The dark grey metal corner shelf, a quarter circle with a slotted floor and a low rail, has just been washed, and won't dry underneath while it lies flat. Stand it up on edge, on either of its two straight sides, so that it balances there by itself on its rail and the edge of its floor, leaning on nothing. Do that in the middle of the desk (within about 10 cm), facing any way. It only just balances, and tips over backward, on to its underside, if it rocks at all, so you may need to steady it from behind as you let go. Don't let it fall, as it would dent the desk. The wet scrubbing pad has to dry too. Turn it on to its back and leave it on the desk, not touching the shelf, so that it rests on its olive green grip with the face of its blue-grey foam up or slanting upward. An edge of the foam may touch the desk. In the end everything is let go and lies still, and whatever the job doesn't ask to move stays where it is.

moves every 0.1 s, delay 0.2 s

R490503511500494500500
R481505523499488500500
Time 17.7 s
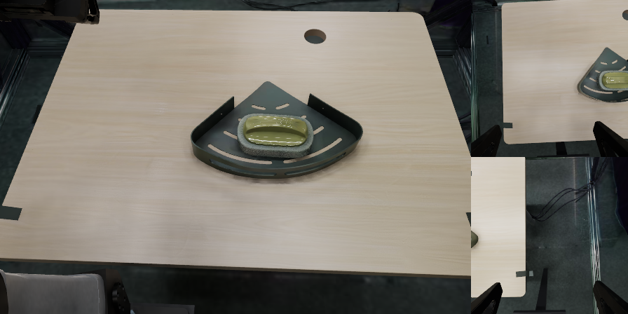C558 R626564330501589545600501496094 L449564336502587548600501492095

R481505523499488500500
R477504527500485500494
R473501527502483500494
R470499528503482500500
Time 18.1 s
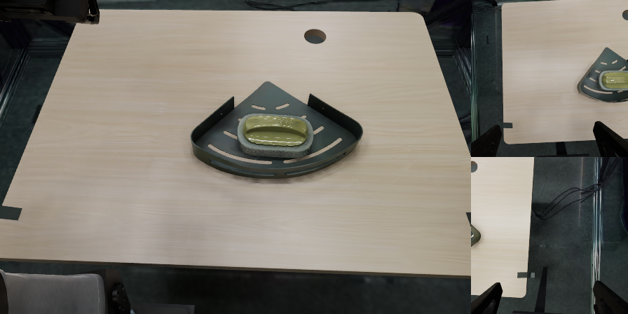C558 R621568335497591542600501505092 L449564336502587548600501492095

R466502528503481500500
R465505527502481500500
R464504526502482501500
R462505526502481501493
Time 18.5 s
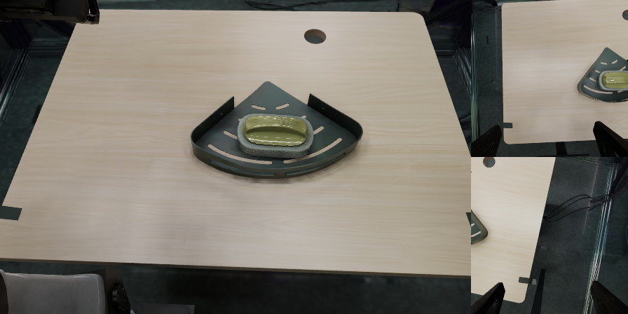C558 R612570344490591541597500523089 L449564336502587548600501492095

R460505524503481501493
R459506522503481501500
R457507521502481501495
R457507520502481502495
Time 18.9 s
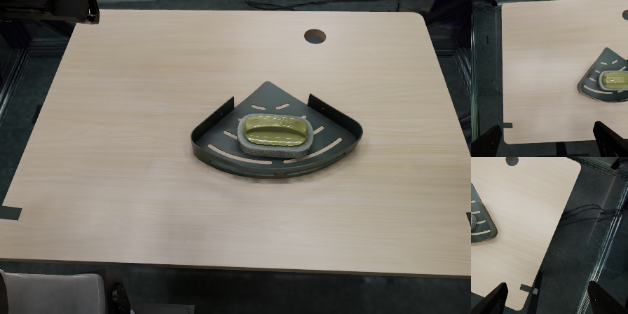C558 R600574351483591538591501541083 L449564336502587548600501492095

R455508519502481502500
R468504512502486502500
R467504510502486502500
R464505509502486502500
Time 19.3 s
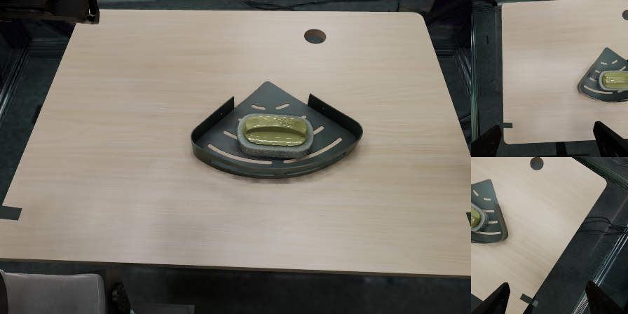C558 R588579357476591534583501556079 L449564336502587548600501492095

R455508511502483502500
R463508509501486501500
R464509507501486502493
R463508506502486502493
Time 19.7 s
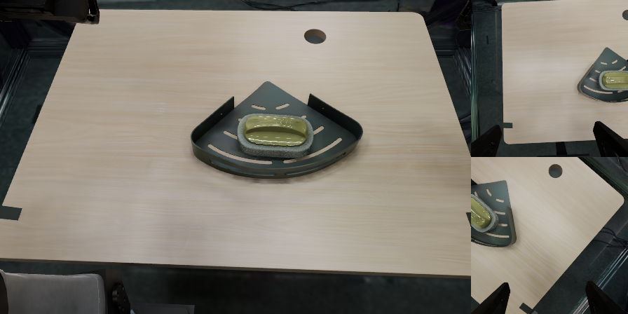C558 R578582360472591531575501566079 L449564336502587548600501492095

R456510505502483502500
R463507504501486502500
R463509503501486502500
R462510501501486502500
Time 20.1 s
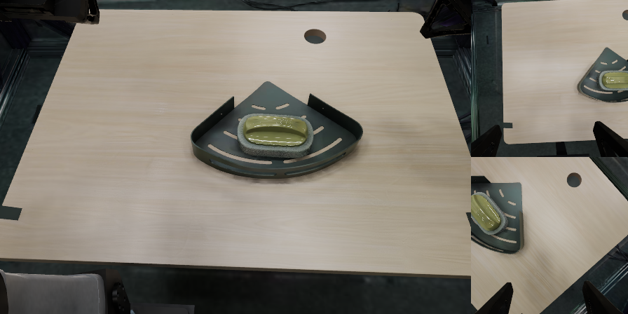C558 R567586361468591527565501576073 L449564336502587548600501492095

R455512499501484502500
R463509499500487502500
R464510498500487502493
R463511497501487502493
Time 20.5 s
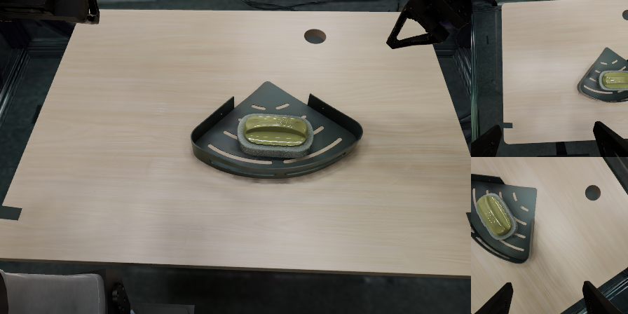C558 R556591361465591523555501584073 L449564336502587548600501492095

R457513495501485503500
R463511494500487503500
R463512493500486503500
R463512492500486502500
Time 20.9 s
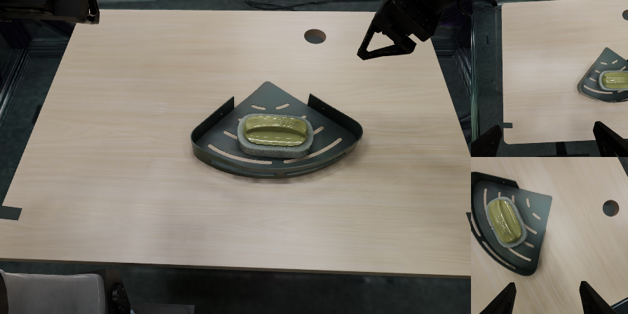C558 R546595360462591518545501589066 L449564336502587548600501492095

R458514491501485502500
R464512490500487502500
R465514488499487502493
R466514488500487503493
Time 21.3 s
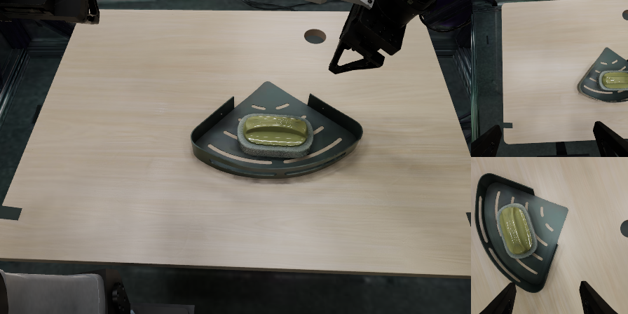C558 R535600358460590514533500594066 L449564336502587548600501492095

R461517486500486503500
R467514486499488502500
R469521486499488502500
R472523489499490502500
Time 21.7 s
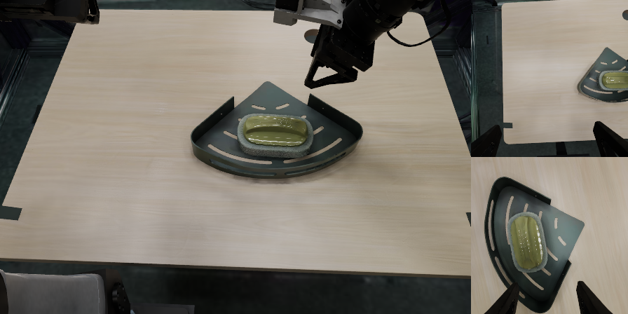C558 R526605354458590510523500597060 L449564336502587548600501492095

R474524490500490502500
R476527487498491502500
R483523488497492501500
R490522491497495501500
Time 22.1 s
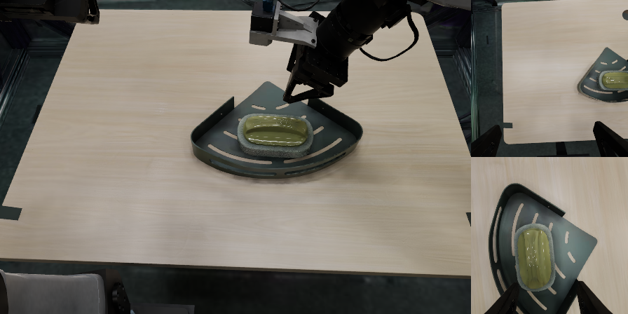C558 R519610352456589508515499599060 L449564336502587548600501492095

R494520494498496501500
R496520494498497500500
R496517494498497500500
R495515495498497501500
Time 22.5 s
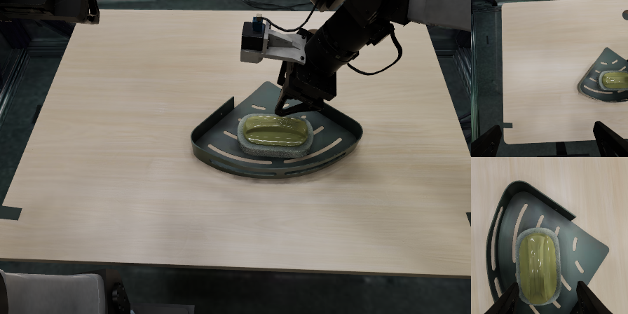C558 R517615351456589506512499599060 L449564336502587548600501492095

R496516494497497500500
R497518493497497500500
R497518493497498500500
R497517492497498500500
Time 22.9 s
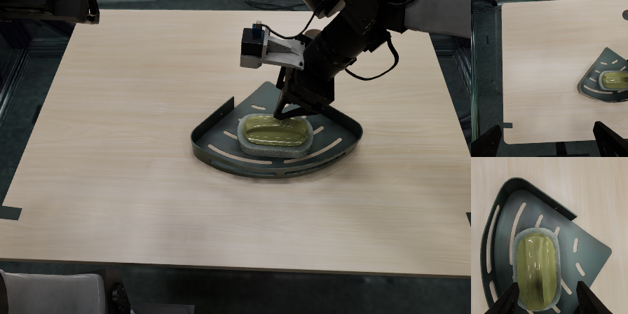C558 R517618352455589507512499599060 L449564336502587548600501492095

R497512493497498500500
R496508494497498500500
R497507493497498500500
R497508493497498500500
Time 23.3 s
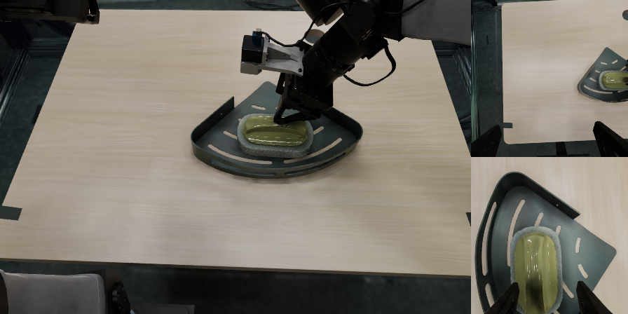C558 R517620352455589507512499599060 L449564336502587548600501492095

R497507493497498500500
R497508493497498500500
R499507494497498500500
R500504496
R501501498
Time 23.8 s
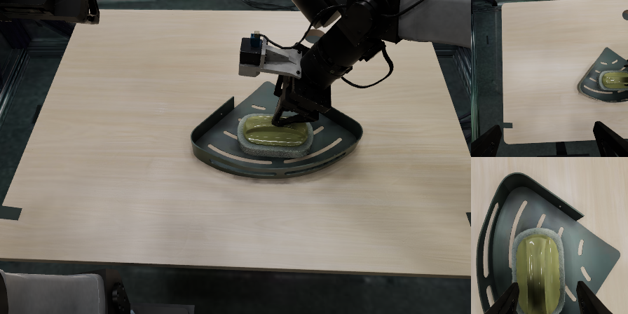C558 R516621351455589504511501599060 L449564336502587548600501492095

hold
hold
hold
hold
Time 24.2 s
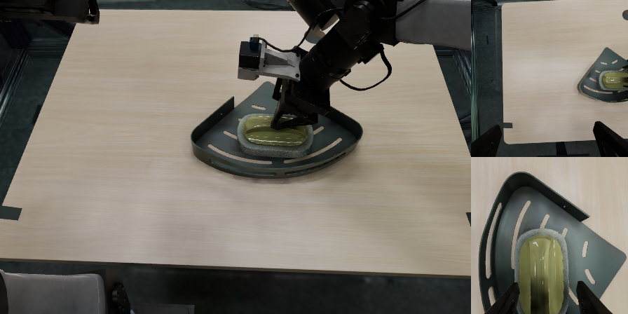C558 R516622350454589503510501600060 L449564336502587548600501492095

hold
R501503496500500499494
R500506492500499499494
R500510492
R497507496
R495502502504500503500
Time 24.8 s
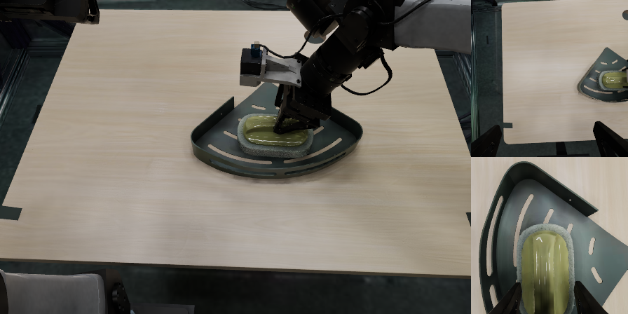C558 R517626347457590500509504599055 L449564336502587548600501492095

R494497505505500503500
R494496505504500503500
R494496506504500503500
R495499505504500502500
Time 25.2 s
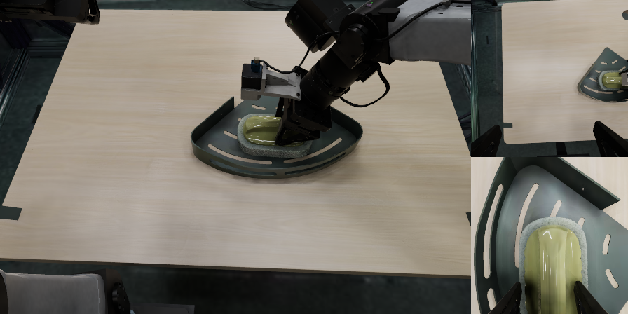C558 R517629346457590500509504600055 L449564336502587548600501492095

R496501504503500502500
R496500503503500502500
R496498503503500502500
R496497503503500502500
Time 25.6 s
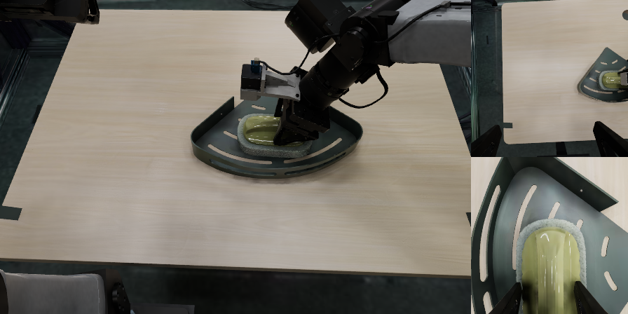C558 R517630347456590501509503600055 L449564336502587548600501492095

R496496503
R496495503
R496495503
R497495503
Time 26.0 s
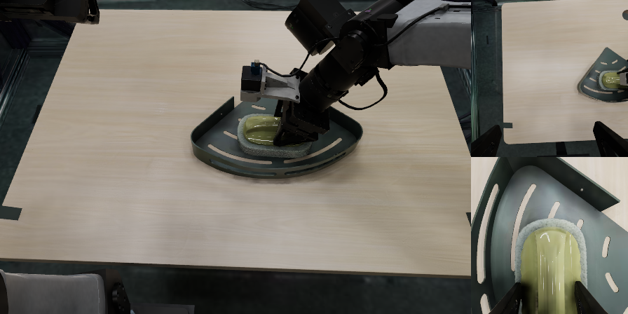C558 R517630347456590501509503600055 L449564336502587548600501492095

R497495502
R498496502
R499496501
R500496501
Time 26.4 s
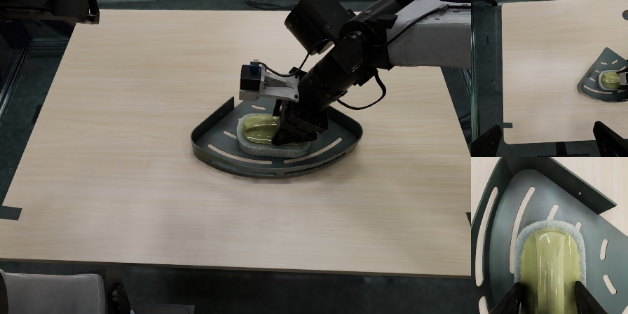C558 R516630347455589502508502600055 L449564336502587548600501492095

R501496501
R501497501
R501497501
R501496501
R501496501
R501497501
R501497501
R500497500
R500497500
hold
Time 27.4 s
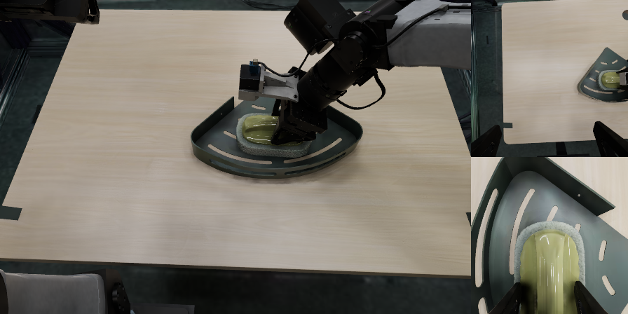C558 R516629348455589503509501600055 L449564336502587548600501492095

hold
hold
hold
R500501499499500499460
R500501499499500499460
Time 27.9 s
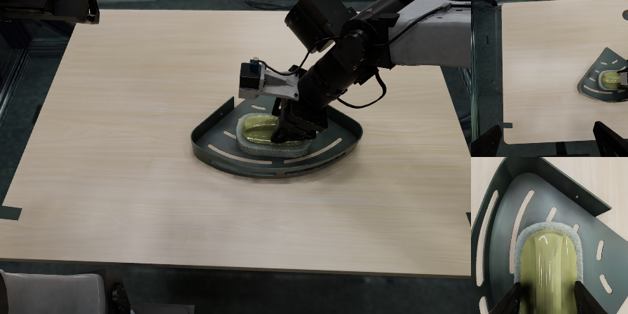C558 R516629348454589503509501600046 L449564336502587548600501492095

R500501500499500500464
R500500500500500500483
R500500500500500500489
R500500500500500500489
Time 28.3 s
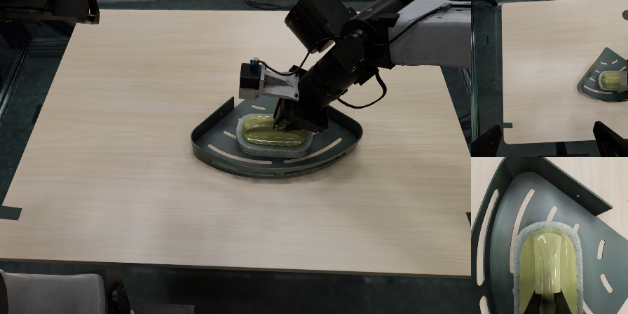C558 R516629348455589503509501600011 L449564336502587548600501492095

R500500500500500500489
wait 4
R499485500
R499470500
R499466501500501501490
R498458501498504504490
R500454499494506507490
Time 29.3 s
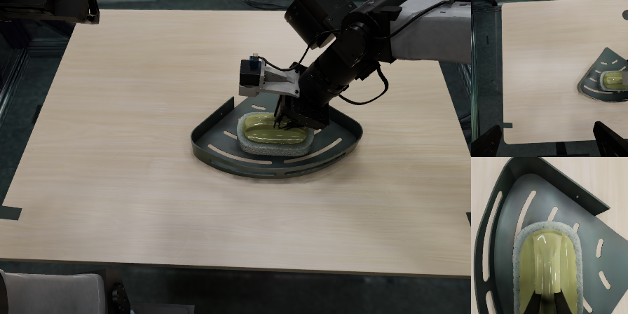C558 R516624348455589503509501600012 L449564336502587548600501492095

R500454499492508509490
R499455500491512512490 L505503513503498496500
R501459502489516514490 L510507527506497491500
R501468505490518514490 L516511538508496486500
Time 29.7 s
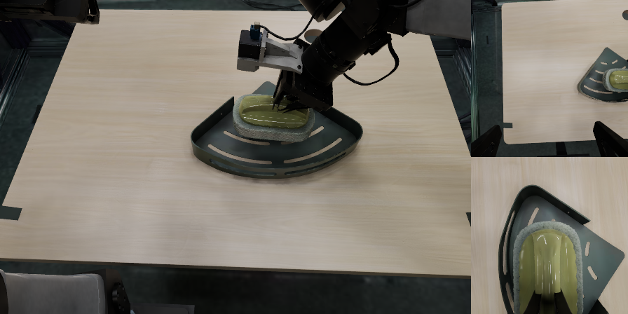C558 R515613347451587502514506599012 L449564337502587549600501493095

R500477506491519514490 L520512546510495483500
R499486506493517512490 L519507542510495484500
R498491508493517513490 L522504543512495482500
R497490511495518514490 L524503544512495481500
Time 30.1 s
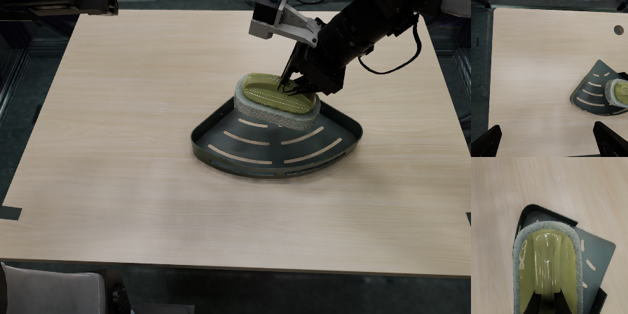C558 R517606347443582504530516594012 L454569347511584553599490496095

R498489512496516513490 L522503538511496483500
R498486513497517515490 L524505539510497481500
R498484513497518516490 L526505539511497479500
R498486511498515514490 L523502534509498482500
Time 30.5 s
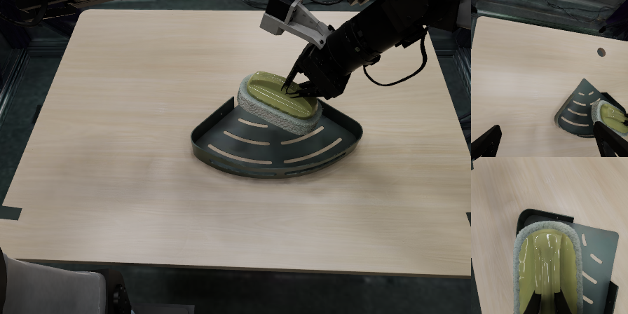C558 R518606348438578509544525586012 L460572357521577560597475499095

R499484511497515516490 L527503534509499480500
R501483510497516519490 L530502535510499478500
R502485508497513516490 L525502526508500482500
R502483508497514518490 L529503526507501480500
